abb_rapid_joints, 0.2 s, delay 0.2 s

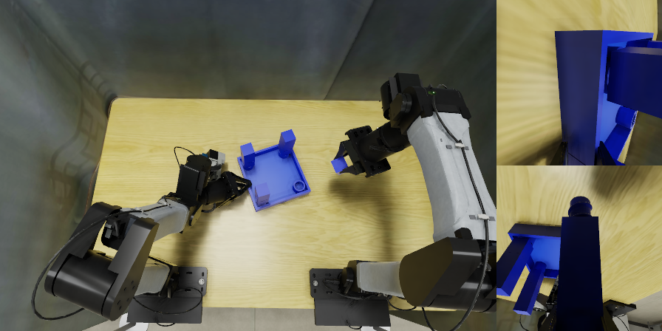R joints -4 90 80 -84 -21 63, 260 -186 172, -4 37 -93, -93 -37 -10, 29. L joints -19 90 18 25 36 -56, 250 37 23, 33 -74 -58, 20 -55 81, 23. Camera 39 25 781, 33 1 -94, 1 -100 0
T_ROB_R: MoveAbsJ [-3.7,90.4,80.1,-83.9,-21.4,62.8], vmax, fine, tool0;
T_ROB_R: g_MoveTo 28.8;
T_ROB_L: MoveAbsJ [-19.2,89.8,18.4,25.4,36.4,-56.3], vmax, fine, tool0;
T_ROB_L: g_MoveTo 23.0;

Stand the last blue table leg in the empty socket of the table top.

T_ROB_R: MoveAbsJ [-2.0,92.4,77.4,-84.7,-39.1,72.3], vmax, fine, tool0;
T_ROB_R: g_MoveTo 0.0;
T_ROB_L: MoveAbsJ [-19.4,90.6,17.6,24.7,34.6,-56.4], vmax, fine, tool0;
T_ROB_L: g_MoveTo 18.9;
